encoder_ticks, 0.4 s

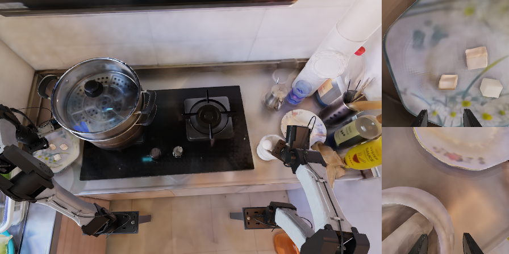R joints -8 66 41 -43 11 26, 241 -377 98, 32 -24 -91, -59 -81 0, 37. L joints 43 123 100 -63 0 95, 315 606 72, 5 6 -100, -78 -62 -8, 37. Camera 28 5 924, 37 -2 -93, -3 -100 0
1960,2804,2511,1559,2174,2347,37,2538,3444,3186,1335,2043,3124,37

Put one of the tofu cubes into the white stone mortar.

1959,2804,2514,1557,2174,2347,31,2538,3444,3190,1335,2042,3124,36
